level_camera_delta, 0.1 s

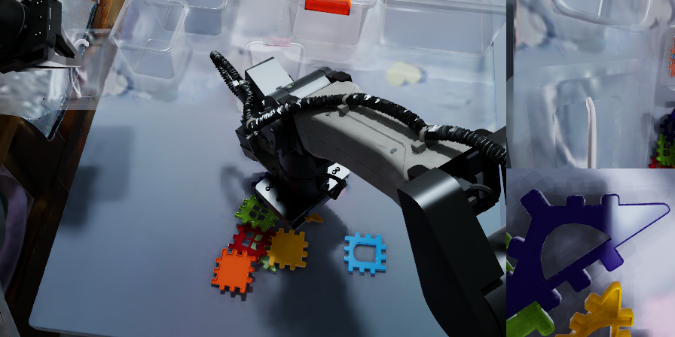R 36 713 313, 1 100 -1, 75 0 66, 45. L -248 553 448, 41 89 21, 91 -41 -4, 5. Camera 726, -4 88 47, 100 4 0

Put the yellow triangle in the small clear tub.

R500502500499500500492 L500500500500500500495
